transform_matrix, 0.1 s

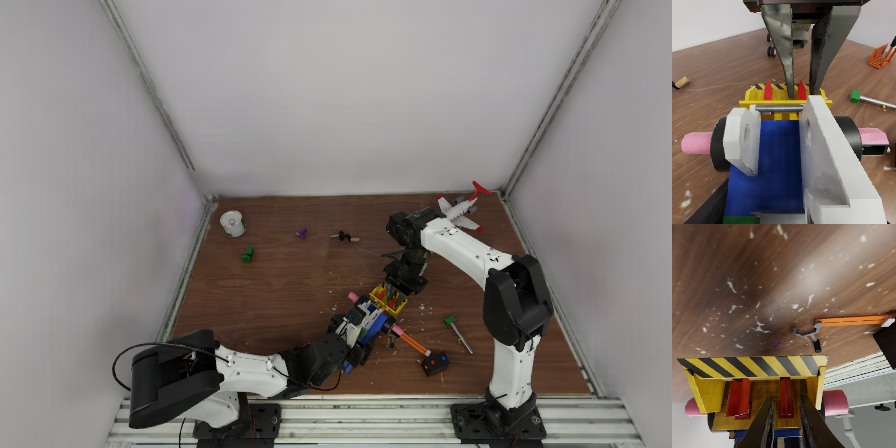R 260 -85 111, -33 27 -90, -66 -75 2, 22. L 195 -3 98, 69 -62 -38, -67 -74 0, 72. Camera -110 37 879, 64 3 -77, 1 -100 -4
right matrix: 0.670 -0.664 -0.333 0.260 -0.604 -0.748 0.274 -0.085 -0.431 0.017 -0.902 0.111; gripper: 0.022
left matrix: 0.283 -0.669 0.687 0.195 -0.249 -0.743 -0.621 -0.003 0.926 0.005 -0.376 0.098; gripper: 0.072

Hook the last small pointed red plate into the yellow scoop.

right matrix: 0.667 -0.667 -0.332 0.262 -0.607 -0.745 0.277 -0.087 -0.432 0.017 -0.902 0.117
left matrix: 0.282 -0.668 0.689 0.195 -0.248 -0.744 -0.620 -0.003 0.927 0.004 -0.376 0.098; gripper: 0.062
